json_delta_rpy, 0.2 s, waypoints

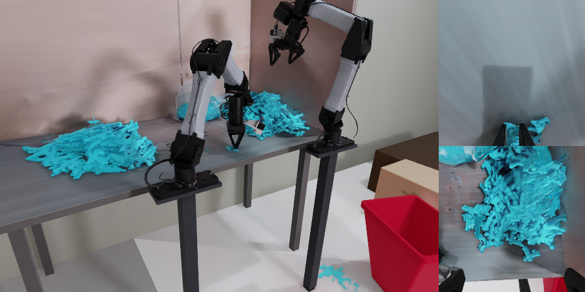R 272 -258 312, 44 -1 -90, -1 -100 0, 95. L 198 7 16, -9 5 -99, -90 43 11, 13. Camera -767 620 505, 80 -45 -40, -49 -87 0

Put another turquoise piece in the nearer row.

{"right": {"position": {"x": 0.0, "y": 0.0, "z": 0.1}}, "left": {"position": {"x": 6.5, "y": 19.2, "z": 39.9}, "rotation": {"roll": -3.0, "pitch": -2.8, "yaw": 13.9}, "grip": 0.12}}
